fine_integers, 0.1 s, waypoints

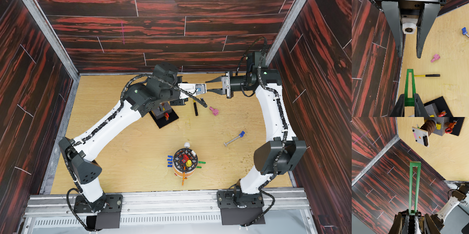R 377 -162 339, 25 88 -41, -74 -9 -66, 27. L 353 -86 351, 53 -67 -52, -77 -10 -63, 15. Camera -108 -8 936, 50 -3 -86, -3 -100 1
37665,-16176,33869,-17369,9958,3074,2717,35294,-8550,35056,17424,-20813,15168,1473

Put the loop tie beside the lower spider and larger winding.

37769,-16342,33786,-17339,10045,3283,2778,35302,-8498,35101,17629,-20731,15189,0
